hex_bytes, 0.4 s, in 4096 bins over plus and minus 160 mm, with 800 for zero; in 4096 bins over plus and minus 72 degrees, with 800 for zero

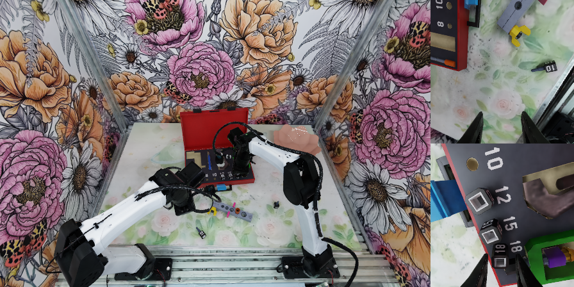R 111 810 516, -12 99 2, 14 0 99, 32. L -101 728 326, 6 97 22, 29 19 -94, 43. Camera 881, 1 76 65, 100 -1 0

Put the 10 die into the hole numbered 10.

7F87F78138057FB801A889DAA868FF7DE755BCD884
